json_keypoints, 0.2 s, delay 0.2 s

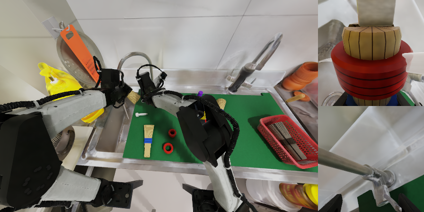R 542 89 95, 86 7 -50, -29 -74 -61, 72. L 471 233 112, 72 7 -69, 57 -62 54, 47. Camera 78 -2 556, 55 7 -83, 7 -100 -3
{"right": {"points": [438.3, 80.3, 155.4, 555.4, 122.4, 123.4, 528.4, 54.7, 67.4]}, "left": {"points": [384.3, 225.0, 194.5, 489.8, 212.6, 129.4, 451.5, 254.0, 93.6]}}

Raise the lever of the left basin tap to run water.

{"right": {"points": [438.0, 79.2, 153.0, 554.7, 121.1, 119.4, 527.1, 53.1, 64.2]}, "left": {"points": [384.3, 225.0, 194.5, 476.5, 226.9, 117.1, 464.7, 239.7, 106.0]}}
